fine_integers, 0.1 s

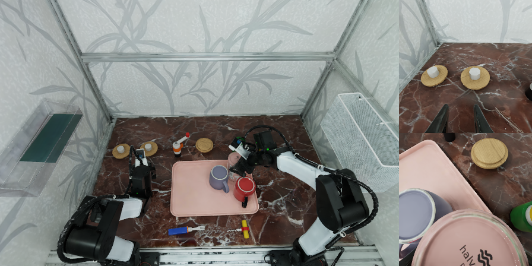R 368 -115 97, 33 55 -76, 83 -56 -5, 84. L 369 308 112, 92 27 -29, 25 -96 -11, 30. Camera -116 57 889, 64 -1 -77, -1 -100 0
36814,-11463,9656,-23555,-12181,-8233,8384,36949,30774,11222,-23355,-1986,-17061,3023

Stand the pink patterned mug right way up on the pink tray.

36689,-11233,15329,-23547,-11196,-8242,4290,36204,23585,14038,-23450,2310,-18389,3001
